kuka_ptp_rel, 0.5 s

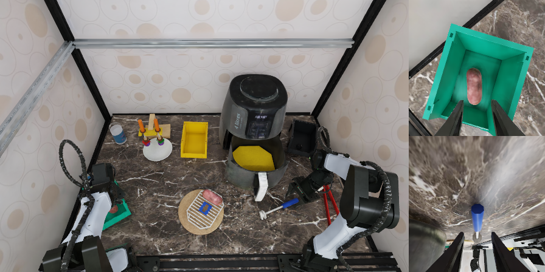R joints -13 98 56 -62 -19 52, 227 -303 43, -15 38 -91, -93 -37 0, 46. L joints 15 66 34 -36 -14 -30, 221 409 75, 28 33 -90, 75 -66 -1, 47. Camera -121 58 884, 63 -2 -78, -2 -100 1

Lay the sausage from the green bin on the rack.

R: GRIP(44.7)
L: PTP_REL {A1 0.19, A2 0.08, A3 -0.03, A4 0.06, A5 0.29, A6 0.32}
L: GRIP(47.8)
